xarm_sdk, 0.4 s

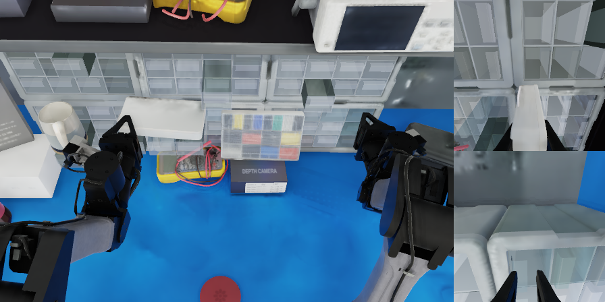R 495 -341 153, 100 -2 -9, -9 1 -100, 22. L 410 208 220, 100 1 4, -4 0 100, 25. Camera -141 -2 820, 63 0 -78, 1 -100 1
right.set_servo_cartesian([495.4, -341.1, 152.6, -94.9, 0.6, -90.9])
right.set_gripper_position(207)
left.set_servo_cartesian([409.5, 207.7, 220.4, 87.8, 0.3, 90.6])
left.set_gripper_position(228)

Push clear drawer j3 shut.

right.set_servo_cartesian([444.7, -287.0, 192.6, -92.6, 0.2, -89.8])
right.set_gripper_position(153)
left.set_servo_cartesian([325.7, 173.8, 215.4, 90.1, -0.4, 90.8])
left.set_gripper_position(0)
